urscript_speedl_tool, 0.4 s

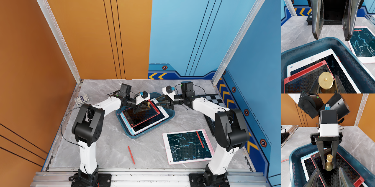R 105 681 508, -97 23 5, 5 -1 100, 36. L 50 742 512, 90 43 3, 4 -1 -100, 25. Camera 875, 0 77 64, 100 0 0

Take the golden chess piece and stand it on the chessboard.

speedl(in_tool([0.000, 0.000, 0.000, 0.00, 0.00, 0.00]), a=5) # right
rq_move(159) # right
speedl(in_tool([0.000, -0.001, 0.000, 0.00, -0.01, -0.01]), a=5) # left
rq_move(198) # left
